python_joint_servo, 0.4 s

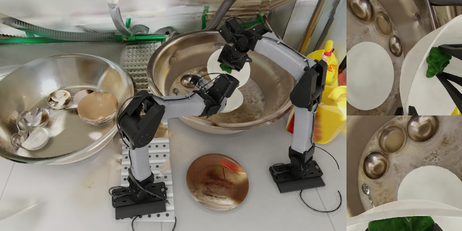R joints 32 108 116 -69 19 62, 408 -115 258, 55 -2 -84, -48 -83 -29, 53. L joints -63 92 67 -5 -37 -90, 301 -50 236, 86 -34 -39, 21 -46 86, 7. Camera -436 254 944, 65 -11 -75, -16 -99 0
right.servo_j([0.555, 1.882, 2.018, -1.202, 0.325, 1.074])
right.gripper.move(0.053)
left.servo_j([-1.108, 1.598, 1.166, -0.082, -0.654, -1.564])
left.gripper.move(0.007)

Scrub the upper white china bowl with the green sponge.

right.servo_j([0.547, 1.760, 1.781, -1.244, 0.314, 1.087])
right.gripper.move(0.050)
left.servo_j([-1.097, 1.609, 1.174, -0.101, -0.723, -1.560])
left.gripper.move(0.000)
